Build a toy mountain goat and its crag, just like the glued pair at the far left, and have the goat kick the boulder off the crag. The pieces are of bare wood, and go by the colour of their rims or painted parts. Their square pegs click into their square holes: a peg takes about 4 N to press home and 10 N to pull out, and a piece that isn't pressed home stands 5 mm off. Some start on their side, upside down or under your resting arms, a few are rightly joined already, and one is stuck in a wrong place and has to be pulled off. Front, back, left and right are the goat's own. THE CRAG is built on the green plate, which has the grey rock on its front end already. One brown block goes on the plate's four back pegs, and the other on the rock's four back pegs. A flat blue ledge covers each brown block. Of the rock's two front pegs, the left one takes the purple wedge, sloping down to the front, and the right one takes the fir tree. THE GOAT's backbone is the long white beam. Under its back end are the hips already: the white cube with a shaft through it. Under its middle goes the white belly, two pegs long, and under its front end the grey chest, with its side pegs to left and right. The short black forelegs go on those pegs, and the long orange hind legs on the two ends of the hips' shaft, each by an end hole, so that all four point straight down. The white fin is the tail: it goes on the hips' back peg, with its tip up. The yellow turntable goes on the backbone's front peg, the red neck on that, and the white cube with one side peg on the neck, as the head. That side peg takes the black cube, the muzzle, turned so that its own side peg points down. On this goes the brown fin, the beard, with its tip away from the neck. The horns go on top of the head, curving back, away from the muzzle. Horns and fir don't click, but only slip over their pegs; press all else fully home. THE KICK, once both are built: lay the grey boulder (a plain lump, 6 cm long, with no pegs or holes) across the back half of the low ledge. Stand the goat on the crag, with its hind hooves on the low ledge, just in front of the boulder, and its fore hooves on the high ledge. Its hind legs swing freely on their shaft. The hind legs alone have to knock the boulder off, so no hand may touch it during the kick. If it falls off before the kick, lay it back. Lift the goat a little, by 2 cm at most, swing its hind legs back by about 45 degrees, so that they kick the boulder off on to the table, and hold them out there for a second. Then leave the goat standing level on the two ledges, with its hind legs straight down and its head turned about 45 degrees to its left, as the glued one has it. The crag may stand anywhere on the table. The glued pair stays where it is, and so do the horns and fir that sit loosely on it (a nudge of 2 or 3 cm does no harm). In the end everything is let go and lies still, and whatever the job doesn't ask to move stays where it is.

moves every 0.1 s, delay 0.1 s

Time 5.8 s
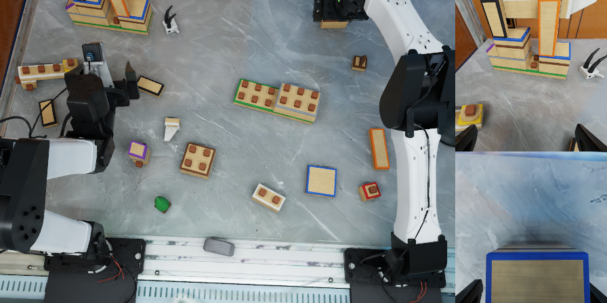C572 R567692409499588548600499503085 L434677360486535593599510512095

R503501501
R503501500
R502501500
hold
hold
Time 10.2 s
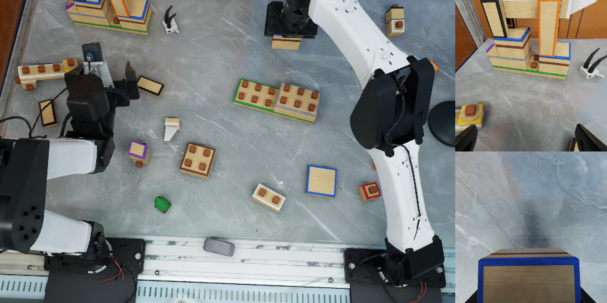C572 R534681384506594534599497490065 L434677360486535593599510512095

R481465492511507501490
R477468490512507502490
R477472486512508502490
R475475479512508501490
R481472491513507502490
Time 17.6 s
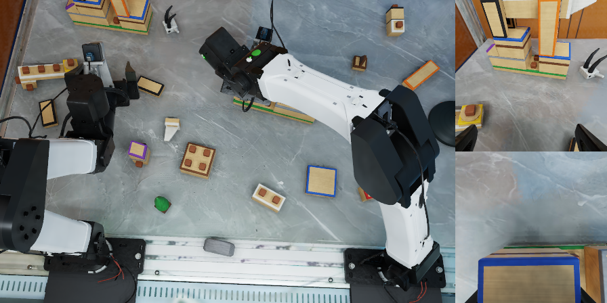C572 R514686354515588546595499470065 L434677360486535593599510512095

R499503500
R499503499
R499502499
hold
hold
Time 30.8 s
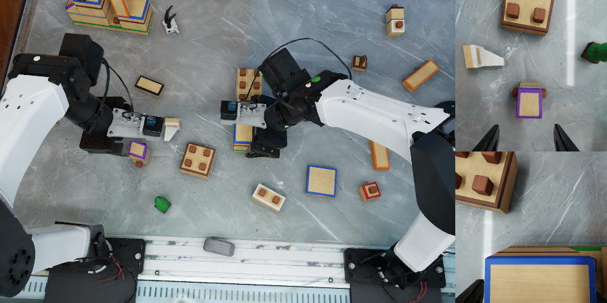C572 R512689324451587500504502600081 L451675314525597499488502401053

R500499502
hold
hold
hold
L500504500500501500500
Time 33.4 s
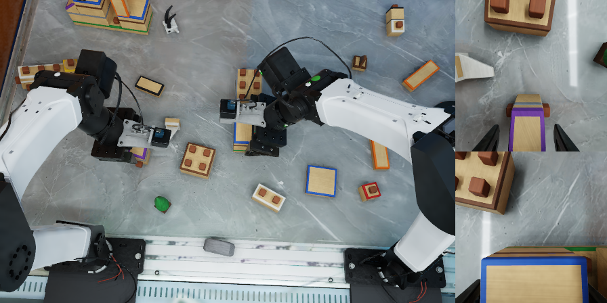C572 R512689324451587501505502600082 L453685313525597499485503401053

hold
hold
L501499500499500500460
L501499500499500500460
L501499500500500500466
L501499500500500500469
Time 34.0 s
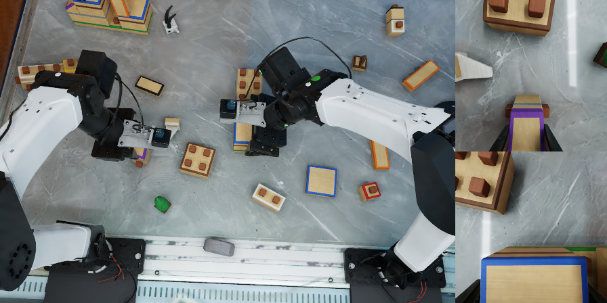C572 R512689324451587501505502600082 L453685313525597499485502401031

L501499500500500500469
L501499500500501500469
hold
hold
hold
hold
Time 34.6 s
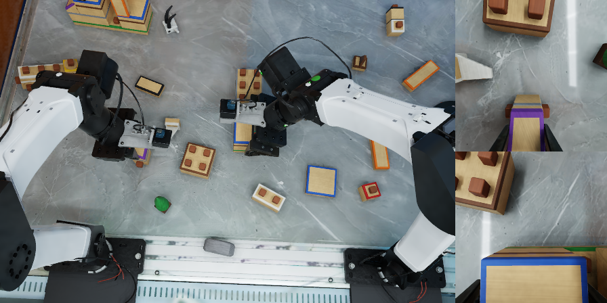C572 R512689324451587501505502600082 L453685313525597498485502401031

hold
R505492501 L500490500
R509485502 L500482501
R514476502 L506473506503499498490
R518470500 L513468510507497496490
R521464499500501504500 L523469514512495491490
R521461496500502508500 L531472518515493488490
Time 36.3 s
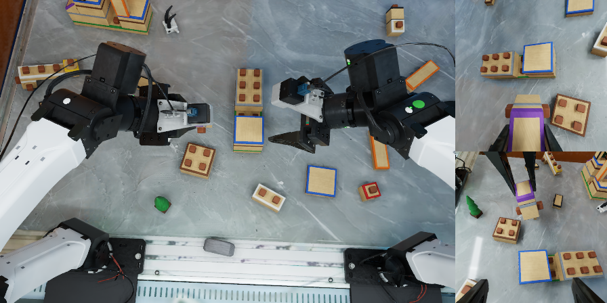C572 R522651317415550518513486598075 L488657319567568529503537407031

R510464473510492526500 L543458497512503469490
R507476480507493519500 L530466500510502476490
R507480477507492517500 L527464497510503476490
R510483473508491517500 L527462493511504474490
R510489477506493513500 L522467492510504478490
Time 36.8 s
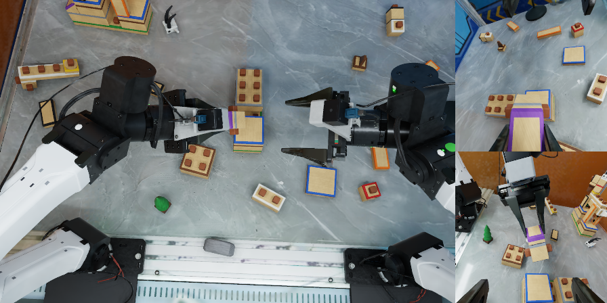C572 R526640307404524516510476597075 L499651314584548527508539408031

R512488472509491513500 L522464486510506477490
R512489469511490513500 L521460484510507475490
R512496472508491511500 L516464485509506478490
R508498471508491509500 L515462478509508477490
R504499474508491508500 L513460476509508477490
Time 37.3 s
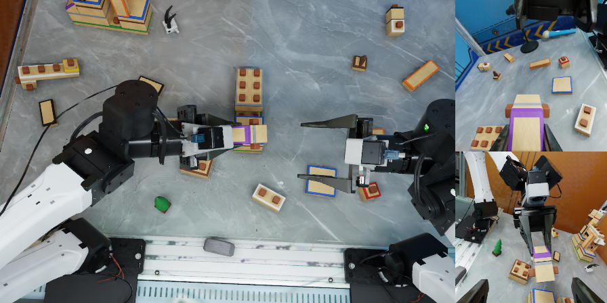C572 R530633295401507508505462592075 L507646306594529519507538408031

R502504479506493506500 L510464477508508479490
R497505488503495503500 L507465479508507480490
R493504496 L504468483507505482490
R491506500 L502470483507505483490
R491508504 L501472485507504485490
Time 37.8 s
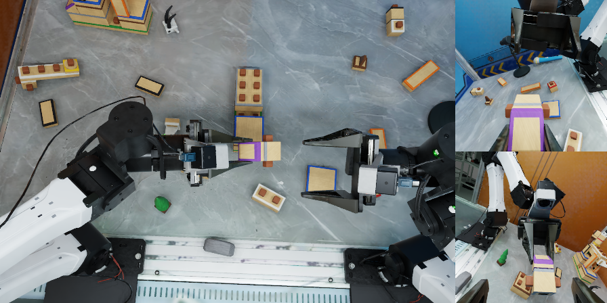C572 R529632288400501499499455589075 L510641296599513507502537407031

R494508507497503500500 L499474491507502487490
R496508508497504500500 L498477492506502488490
R498509508497504499500 L498479493506501489490
R499511507497504499500 L498480492506501490490
R499511507497504499500 L497480491506501490490
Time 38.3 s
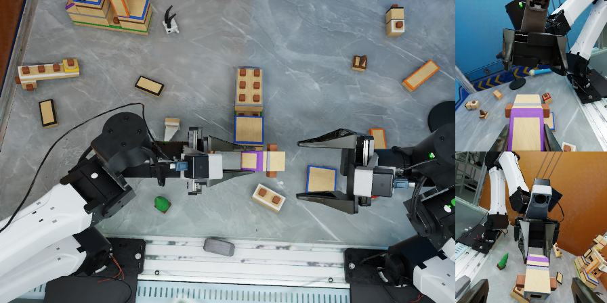C572 R527632288400500499500455589075 L510638292600506502500537407031

R499511507497504499500 L497480492506501490490
R499509506497503499500 L497482494506500490490
R500506504 L497484497505499492490
R500503502 L497485500505498493490
L496485501505498493490
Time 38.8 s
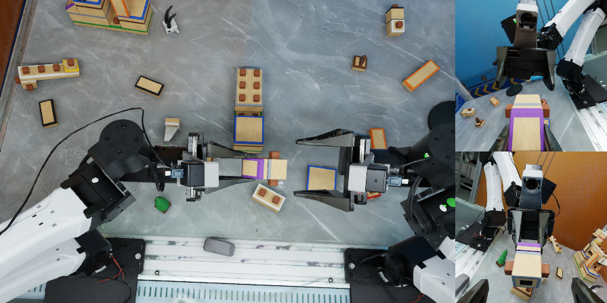C572 R527635290400501503502457590075 L510637289600502499498537407031

L497485501506498493490
L497486502506498493490
L497487502505498494490
L498490502504498496490
L499493501503498497490
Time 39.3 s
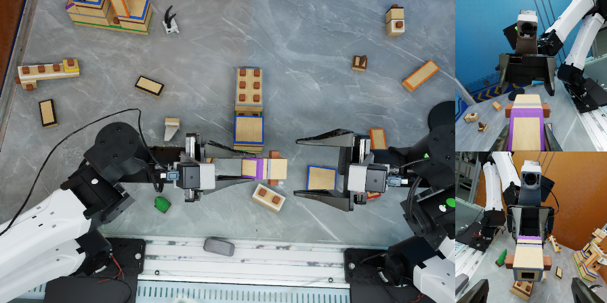C572 R527634290400501503502457590075 L510634289600497499500541409031

L499497502
L500501503
L500502502
L500502501
L500503501
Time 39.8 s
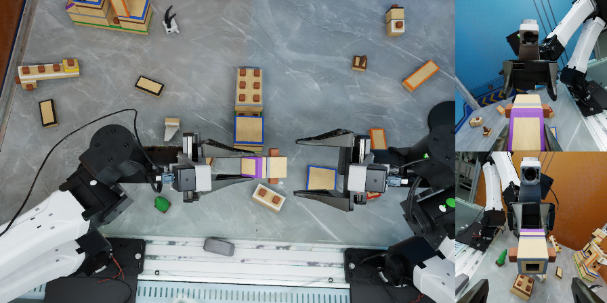C572 R527635290400501503502457590075 L510632289600495499502543410031

L500503501
L500502500
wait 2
R495499500499500499500
R491498500
R487497501
R486494504499502498500
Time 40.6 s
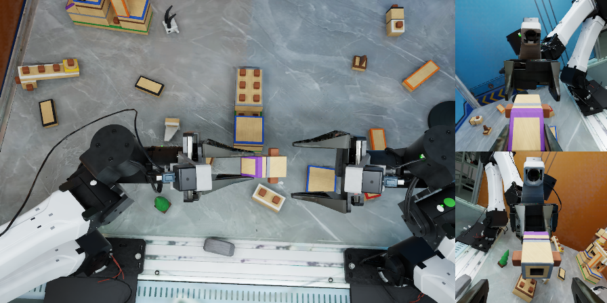C572 R525636289400502501500459591075 L510633289600496500502542409031

R487492506
R488489506501503500500
R489491506502503501500
R489491505502502501500
R492489505503502502500
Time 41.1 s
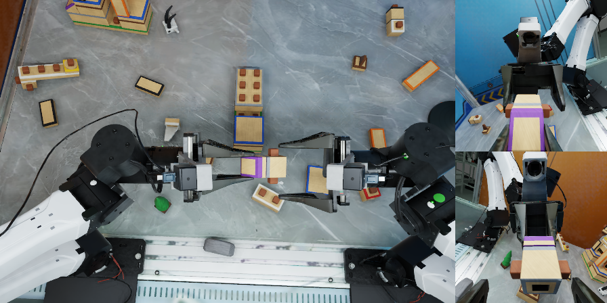C572 R520637289400505501499462593075 L510633289600496500501542409031

R492486504504502503500
R491484504504502503500
R493485503504501503500
R492485504504502503500
R492485504504502503500
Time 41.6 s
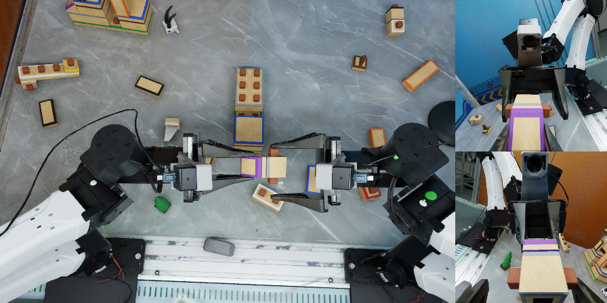C572 R518638290400505502500463593075 L510633289600496500501542409031

R493485503504501503500
R495484504504501503500
R497484504504501503500
R498484503504501503500
R498485503504501503500
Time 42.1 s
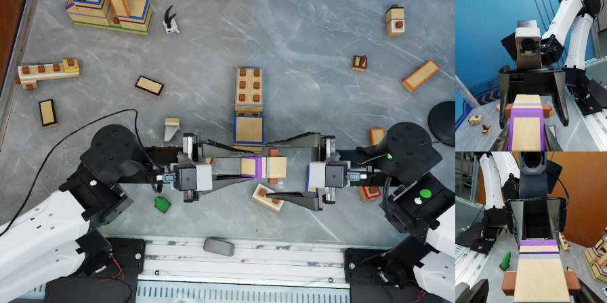C572 R516639290400506502500463593075 L510633289600496500501542409031

R498484502504501503500
R499486502504501503500
R499491501502500502500
R500497500
hold
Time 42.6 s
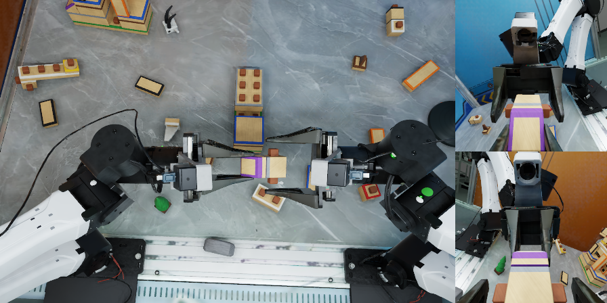C572 R516635291400503503501460592075 L510633289600496500501542409031

hold
hold
R500500500500500500460
R500500500500500500460
R500500500500500500460
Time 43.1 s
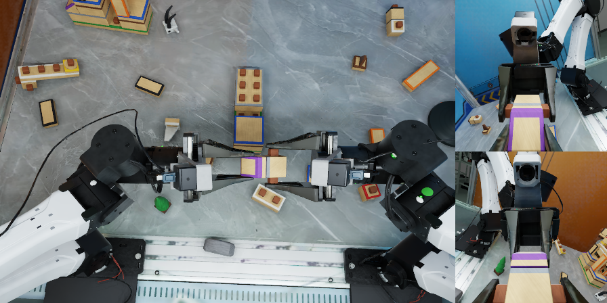C572 R516634291400503503502460592054 L510633289600496500502542409031

R500501499500500500460
R500501499500500500460
R500500499500500500460
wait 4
R502505502499501499490 L499495500501500499490
R503509504497503497490 L498490499503500497490
R504514507495504496490 L496484498506501495490
R505518508494505495490 L495480497507501494490
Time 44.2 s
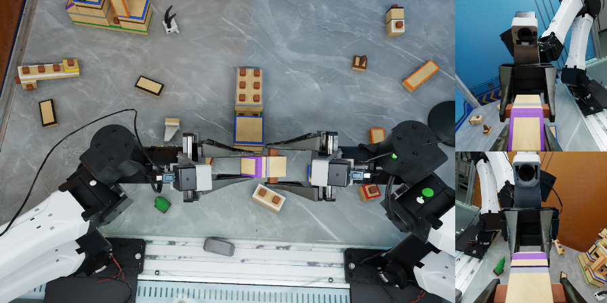C572 R516634291400503503502460592054 L510633289600496500502542409031

R506522509493505494490 L494476497509500492490
R507524510492506493490 L493473497510500492490
R507524510492506493490 L493473497510500492490
R507527512491507492490 L493471496511500491490
R508531513490508492490 L492469496511501490490
R507535512488507491490 L493468494512501490490
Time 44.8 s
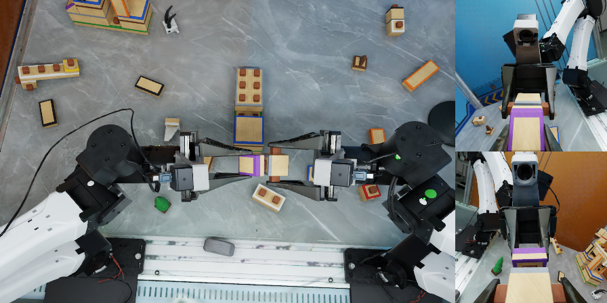C572 R517633291400502506504458591054 L508631289600494501504544410031

R506538511487507490490 L494469493512502490490
R505534510488506491490 L495474493510502492490
R504523507492504494490 L498486497506501495490
R504518506494503495490 L499494499503501498490
R504516505495502496490 L499496500
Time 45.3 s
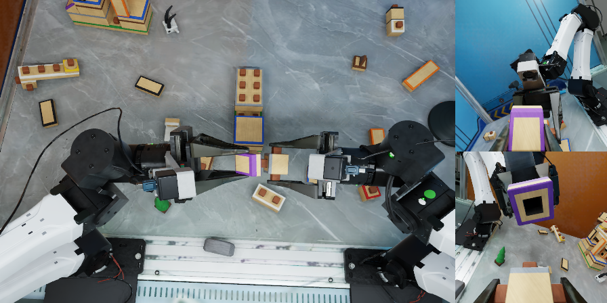C572 R518639293401509509506466594054 L507624287599485498506552415031

R503515505496502496490 L499498501
R503513504496502497490 L500498501
R502512503497501497490 L500498501
R502509501
R501504501
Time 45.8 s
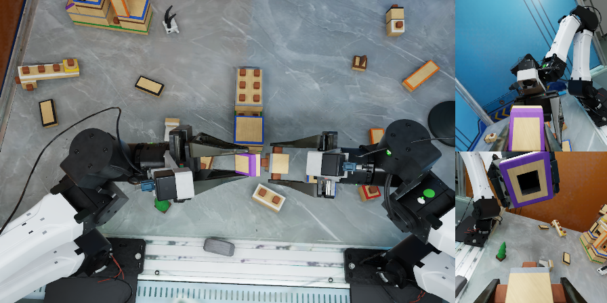C572 R519643295401512511507470595054 L507623287599485497506553415031

hold
hold
hold
hold
R504500500 L495499502499499500490
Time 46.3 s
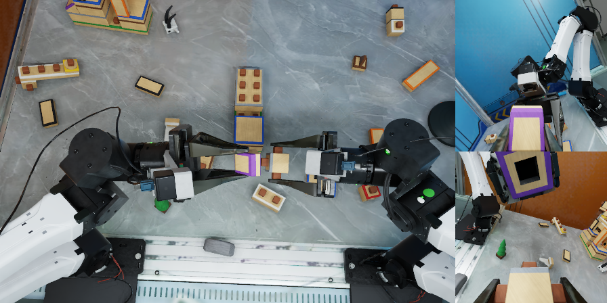C572 R519643295401512511507470595054 L507623287599485497506553415031

R508501501 L489497503497499501490
R510504505499501499490 L493494511492498503490
R509504506499501499490 L501493517487497504490
R505506511499502497490 L511496526480496507490
R502507516498503496490 L516501534475494508490
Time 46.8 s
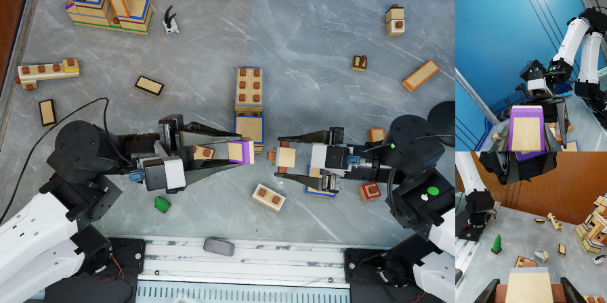C572 R522645299402514516511470595054 L505616291599484500508551414031

R500510524498504495490 L518508541471491510490
R500508532498506494490 L517510542470490510490
R501506537500507494490 L515511541470488510490
R501506539501508494490 L514509541471488510490
R502507538501508494490 L514514541471487510490
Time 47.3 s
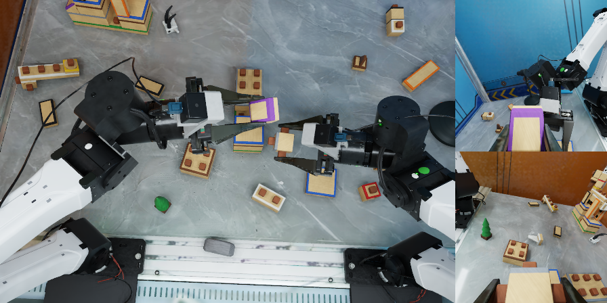C572 R524653310406525522517477596054 L514615307599498513513524404031

R503510538501508493490 L514518541471487511490
R505512538500508493490 L512522539471487511490
R506513538500508493490 L511523538472486511490
R507515537500508493490 L509524536472486511490
R507516536500508492490 L508526535473486512490
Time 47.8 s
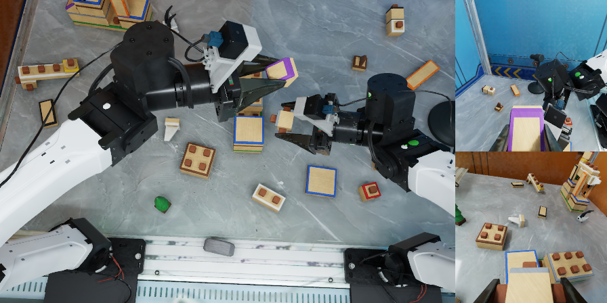C572 R527662324412536531525479595054 L521618323595515527527498404031

R508517535500507492490 L507528534473486512490
R509518535500507492490 L505530532474485512490
R511519534500506492490 L503532530474484512490
R511521532499506492490 L502534529474484513490
R511521530499505493490 L501535528475484513490
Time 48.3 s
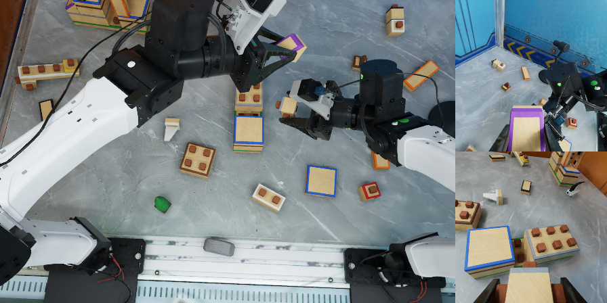C572 R532673335420547537532481593054 L525624337586536535544478413031

R511521529499505493490 L499536526476483514490
R510518525499504494490 L496539523476483514490
R509515522500504494490 L495539521476483515490
R508511519500503495490 L493541519477482515490
R507510517500502496490 L491542517478482516490
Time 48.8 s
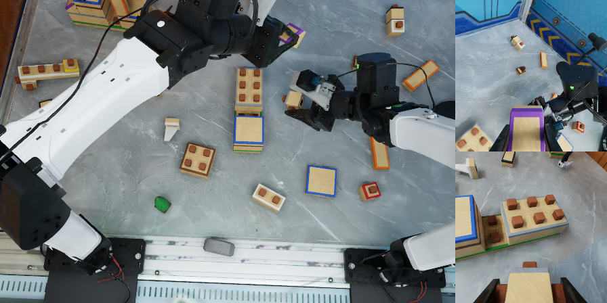C572 R537682343427556539536482592054 L527633349572557539564467430031

R505507514 L488544514478482516490
R502504510 L487544512478482517490
R499500507 L485544510479481518490
R498496506 L483545508480481518490
R498495506 L480546505480481519490
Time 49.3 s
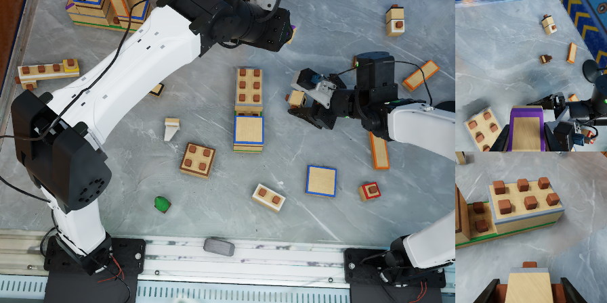C572 R539686345429558540536482591054 L526644358553575539581467452031

R498495506 L477546502481481520490
R498495506 L475545500482481521490
R498496505 L472545497482481522490
R498497503 L470544495483481523490
R499499501 L468543493483481524490
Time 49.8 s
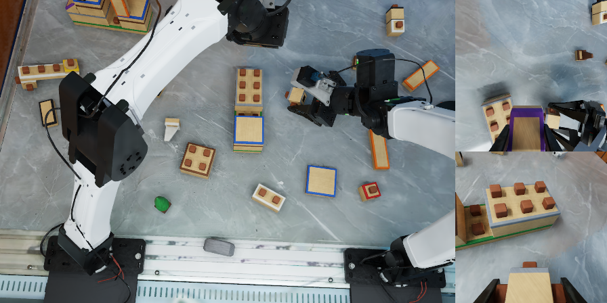C572 R538684346429557540536481591054 L521656363529589534595478476031

L468542490485483523490
L469538488487485521490
L471534485488488519490
L477523487491491515490
L483520489493494511490
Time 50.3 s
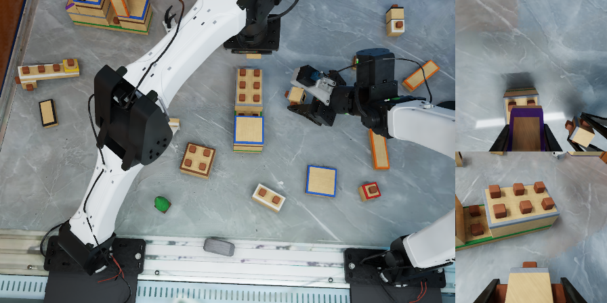C572 R538684346429557540536481591054 L514666363508596527600494493031

L486520489495496509490
L489521490495497508490
L490522490496498507490
L492517493497498506490
L492517493497498506490
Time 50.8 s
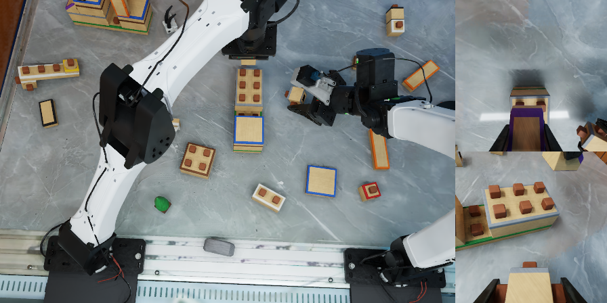C572 R538684346429557540536481591054 L512672362503597524600498495031

L493511494499498505490
L493511494498499505490
L492509492498499505490
L493504493499499504490
L493504492498499505490
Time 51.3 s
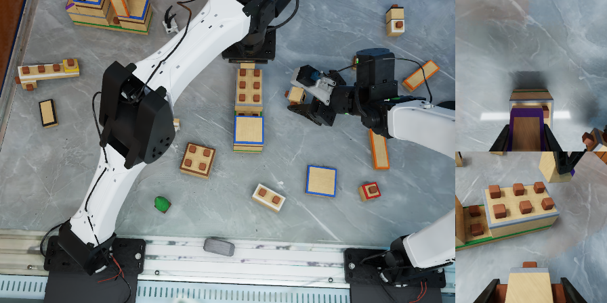C572 R538684346429557540536481591054 L512674363503597524600498496031

L493502492498499505490
L493501492498499504490
L493501493499499504490
L495501493499499503490
L496500494
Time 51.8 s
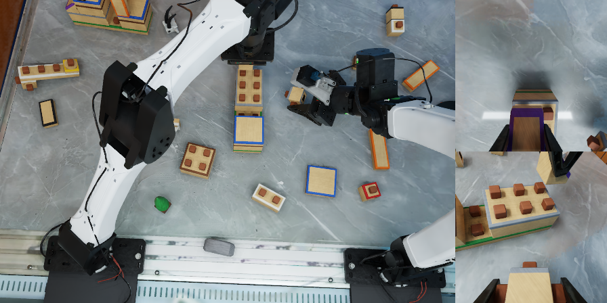C572 R538684346428557540536481591054 L510676362499597523600502497031

L498496496
L500494499
L500495500
hold
hold
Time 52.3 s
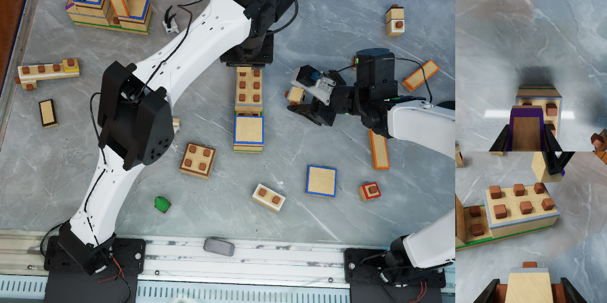C572 R538684346428557540536481591054 L510675361498597523600502497031

hold
L500502500
L500505498501501500490
L499507497502502500490
L501509499
L503508503503502499490
L505506506503501499490
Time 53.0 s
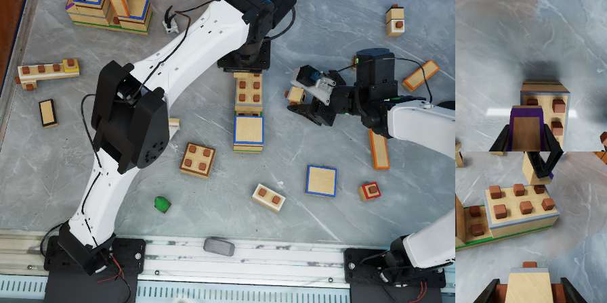C572 R538684346428557540536481591054 L509677359497597523600504497031

L504504505
L503503504
L503503503
L502503503
L502503502
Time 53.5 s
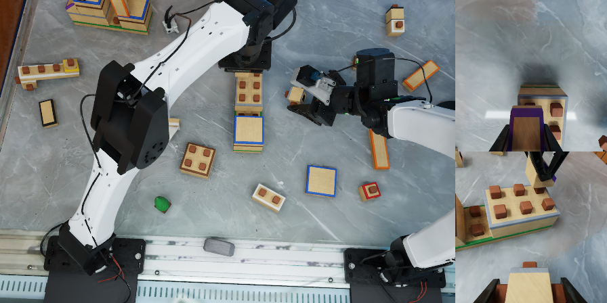C572 R538684346428557540536481591054 L509677360498597524600503497031

L502503502
L501504501
L500504500
L499504500
L500502500
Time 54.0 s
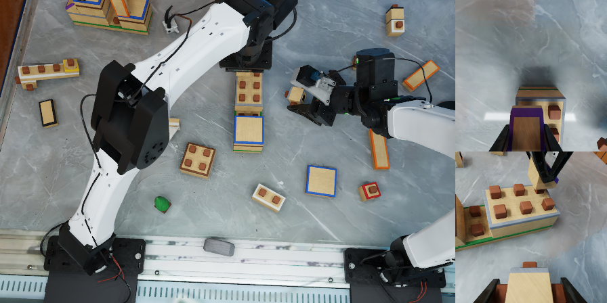C572 R538684346428557540536481591054 L510678360498597525600503496031

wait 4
L500502501
L500502501
L500504501
L500505501
L500507501
L500508500
L500508500
L499508499
L499507499
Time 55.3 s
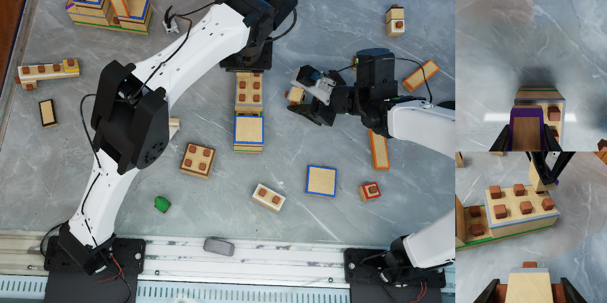C572 R538684346428557540536481591054 L510678360499597525600502496031

L499507499
L499507499
L499505499
L499504499
L499503500
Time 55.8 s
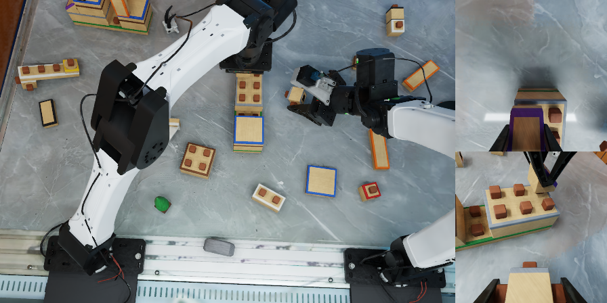C572 R538684346428557540536481591054 L510679360498597525600503496031

L500502500
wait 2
L497514495496500502490
L495528490492500503490
L492536484489500505490
L490541479486501506490
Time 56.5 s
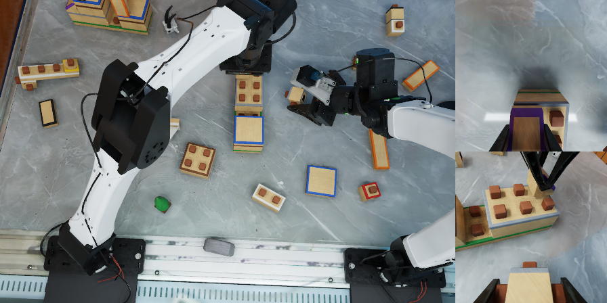C572 R538684346428557540536481591054 L510681360498597525600503496031

L490536480487501506490
L490536480487501506490
L495523488492501503490
L498510496497500501490
L500503499499500500490
L501495501500500499490
L501496501
L500498501
L501498501
L501498500
L501498500
L501498500
L501498500
L500498500
L500498501
L501498500
L502498500
L502498500
L501498500
L501498500
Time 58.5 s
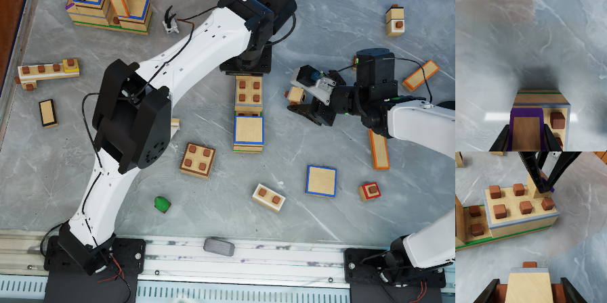C572 R538684346428557540536481591054 L510681360498597524600503496031

L501498500
L500499500
L500501500500500500490
L500501500500500500514
L500501500500500500511
L500501500500500500510
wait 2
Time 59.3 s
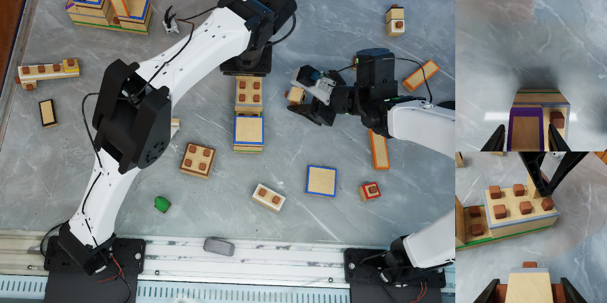C572 R538684346428557540536481591054 L510681360498597524600503496042

hold
L500493498
L501484495
L500471492
L499461490
L495448491504501498500
L489438493508501496500
L474449500507504498500
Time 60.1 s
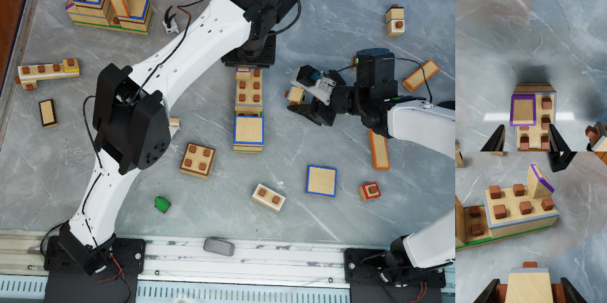C572 R538684346428557540536481591054 L511669359501596527600501495042

L464458509507508501500
L457473516506510504500
L452491517502512507510
L454498516500514508510
L457497515500516508506
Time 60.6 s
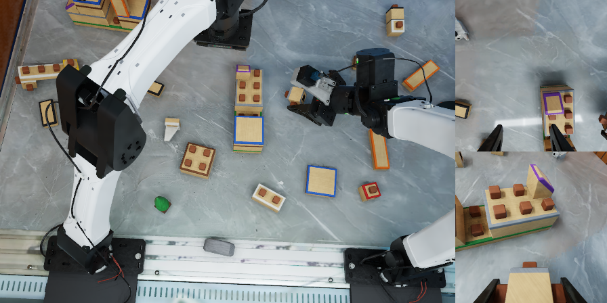C572 R538684346428557540536481591054 L495661365500595530599505485051

L473492510502513505500
L472493507501513505500
L469493507500514505500
L461493509500515506500
L469491507501511504500
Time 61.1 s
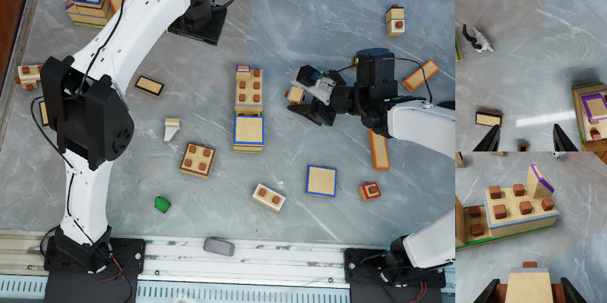C572 R538684346428557540536481591054 L483662371496596529595512470052

L467492505500511504500
L467492503500513504500
L461493504499515505500
L470492502500511504500
L467492502500512504500
